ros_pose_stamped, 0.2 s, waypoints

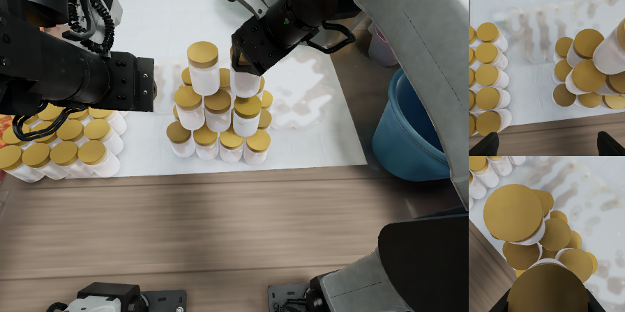R 386 -46 271, 38 41 -83, 73 -68 0, 54. L 317 149 272, 60 -5 -80, -10 -99 -1, 83. Camera 50 -3 550, 46 -4 -89, -4 -100 2
right_pose: {position: {x: 0.3858, y: -0.0464, z: 0.2711}, orientation: {x: -0.878, y: -0.380, z: -0.266, w: 0.117}}
right_gripper: {position: 0.0536}
left_pose: {position: {x: 0.3169, y: 0.1493, z: 0.2719}, orientation: {x: 0.948, y: -0.049, z: 0.315, w: 0.010}}
left_gripper: {position: 0.0831}

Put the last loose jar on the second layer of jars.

right_pose: {position: {x: 0.3857, y: -0.0463, z: 0.2764}, orientation: {x: -0.875, y: -0.380, z: -0.274, w: 0.119}}
right_gripper: {position: 0.0422}
left_pose: {position: {x: 0.3169, y: 0.1493, z: 0.2720}, orientation: {x: 0.948, y: -0.048, z: 0.314, w: 0.010}}
left_gripper: {position: 0.0832}
